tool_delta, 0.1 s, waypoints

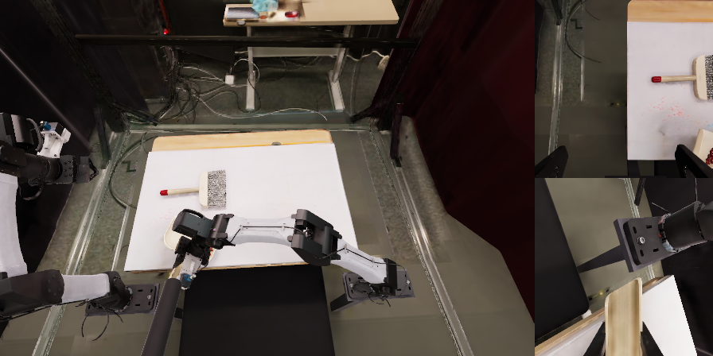R -275 843 193, -63 68 -38, -78 -57 26, 26. L -514 601 381, -2 89 45, 100 -1 6, 94. Camera 920, -1 85 52, 100 1 0

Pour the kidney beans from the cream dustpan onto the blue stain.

R501511486491514507490 L500500500500500500501
